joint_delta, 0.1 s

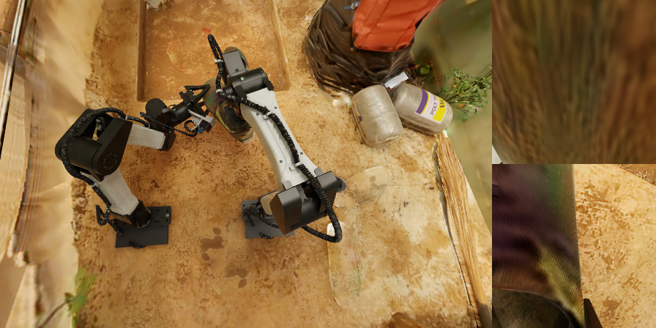R joints 19 84 78 -70 10 -6, 294 -159 188, 29 -8 -95, 37 -91 18, 10. L joints -22 116 42 79 37 81, 398 -41 155, 51 -86 7, -6 -12 -99, 70. Camera -10 -123 744, 25 -5 -97, -6 -100 3

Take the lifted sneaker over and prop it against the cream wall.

R498488509512495510490 L498505497510507512460
